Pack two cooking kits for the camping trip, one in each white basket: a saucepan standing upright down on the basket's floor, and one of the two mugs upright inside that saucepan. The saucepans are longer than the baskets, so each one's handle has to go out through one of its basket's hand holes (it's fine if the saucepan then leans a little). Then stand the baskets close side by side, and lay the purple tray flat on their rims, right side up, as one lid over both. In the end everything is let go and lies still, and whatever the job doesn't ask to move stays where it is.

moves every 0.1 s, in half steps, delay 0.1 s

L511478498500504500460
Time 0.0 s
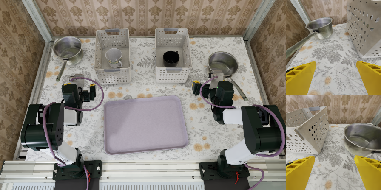C561 R575719389487540591599505512095 L425724386490544589599512505095

L521456497500510500460
L534410496500510500460
L545370503504510499477
L548348506503504497487
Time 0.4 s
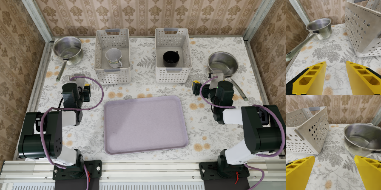C561 R575719389487540591599505512095 L429714386494543590599512501034

L538356498497494497500
L527386497484480488500
L518408503476472482500
L510436520470464473500
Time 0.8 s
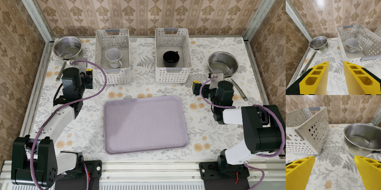C561 R575719389487540591599505512095 L438690389496542591600508501033

L507460532469460468500
L507494544465456464500
L511506549467456463500
L514504552471454464500
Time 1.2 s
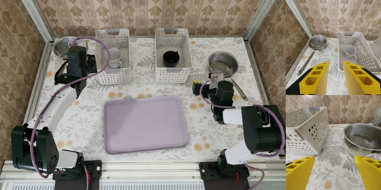C561 R575719389487540591599505512095 L441684398490555583598494517033

L517500552477452465500
L518504548479450468500
L520510547479448470500
L520518541479446473500
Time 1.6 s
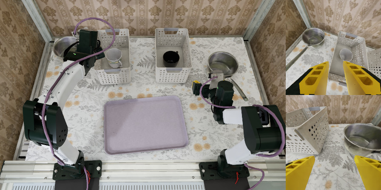C561 R575719389487540591599505512095 L447685409485566573591480537033

L519522537480444475500
L518530527481444479500
L517534519481446482500
L507528505485456489500
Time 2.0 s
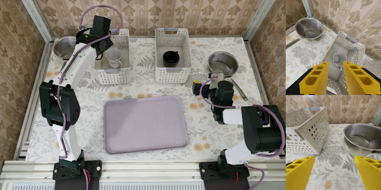C561 R575719389487540591599505512095 L453688419479574564577473557033

L503526497489460494500
L499524493489462497500
L501520501493464498500
L501520501493470501500
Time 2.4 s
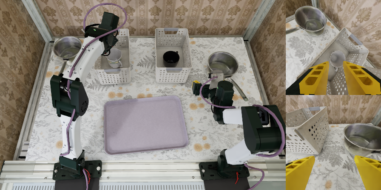C561 R575719389487540591599505512095 L456692421474578557565471570033

L496522493491474502500
L495518491493476504500
L495514491496478504500
L496514493496478504500
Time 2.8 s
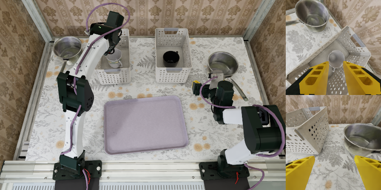C561 R575719389487540591599505512095 L457695422471580553558471576033

L499516493494480505500
L495512494495482507500
L491510490494488508500
L488506487495490510500
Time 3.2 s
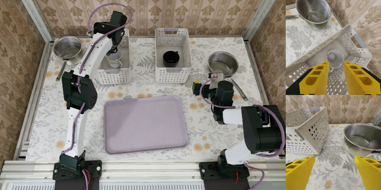C561 R575719389487540591599505512095 L459697422470581550553471580033

L488500489497492508500
L488500492498492510500
L489498494498494510500
L492500494498496507500
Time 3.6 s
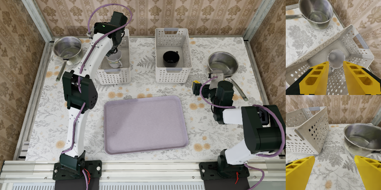C561 R575719389487540591599505512095 L458697421467581549552472581033

L495502494497498505500
L496504496
hold
hold
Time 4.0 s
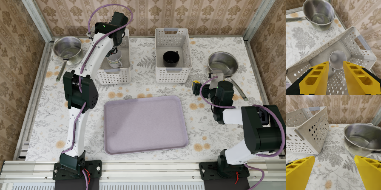C561 R575719389487540591599505512095 L457697421465581547552475582033

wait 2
L503528500496498501500
L503554500490496504500
L503582497484496506500
L503592497481496506500
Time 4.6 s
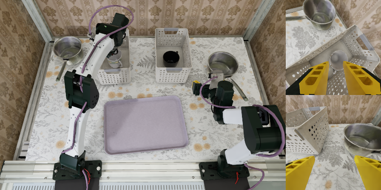C561 R575719389487540591599505512095 L457702421463582544551478583033

L500580494483496505500
L499566493487496503500
L498554494491496502500
L499546493494498502500
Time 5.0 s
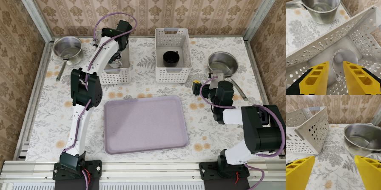C561 R575719389487540591599505512095 L458713421461584538550485585033

L499538496
L500536500
L500532503
L501534501
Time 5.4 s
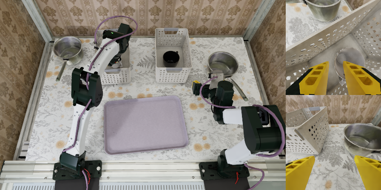C561 R575719389487540591599505512095 L458717420460584536550487586033

L500532500
L500526503
L500526503
L501518504
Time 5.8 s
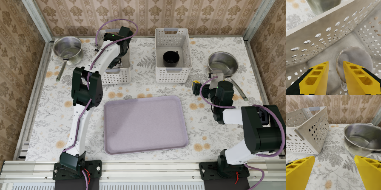C561 R575719389487540591599505512095 L457721419459584535550489586033

L501512504
L500506503
L500508500
L500508500
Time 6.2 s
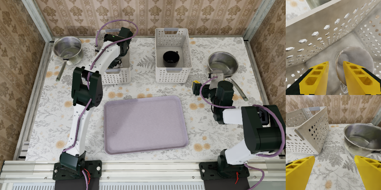C561 R575719389487540591599505512095 L458721420460584536550488586033

L499508499
L500504500
hold
hold
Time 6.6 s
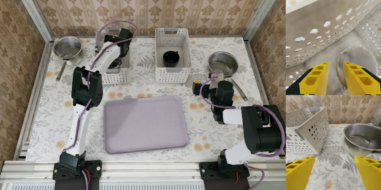C561 R575719389487540591599505512095 L457723420459584536550488586033

hold
hold
L499498499501500499467
L499496499501500499467
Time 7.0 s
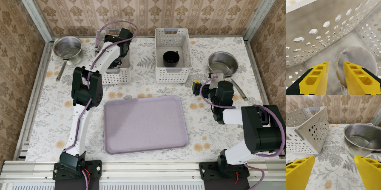C561 R575719389487540591599505512095 L458723420459584536550487586012

L500496497500500500488
L498498494497500500493
L498496494497500500493
L498496494497500500493
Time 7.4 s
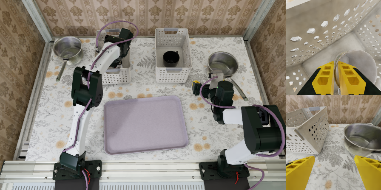C561 R575719389487540591599505512095 L458723421460584537549485586008

L499498496
L499498496
L499498496
L499498496
L499496496
L499498496
L499498496
L500498497
L499498499
hold
